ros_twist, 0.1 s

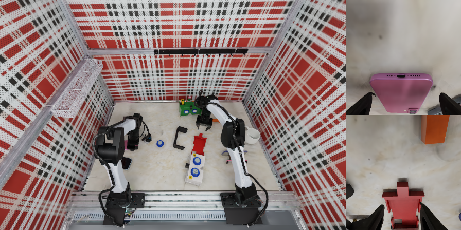R 419 -151 70, -15 2 -99, -29 -96 2, 46. L 331 326 22, -3 27 -96, -100 -9 0, 92. Camera -122 51 885, 63 0 -77, 0 -100 0

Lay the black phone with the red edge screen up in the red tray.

right_twist: {linear: {x: 0.000, y: 0.000, z: 0.000}, angular: {x: 0.00, y: 0.00, z: 0.00}}
right_gripper: {position: 0.046}
left_twist: {linear: {x: 0.000, y: 0.000, z: -0.003}, angular: {x: 0.00, y: 0.00, z: 0.00}}
left_gripper: {position: 0.091}
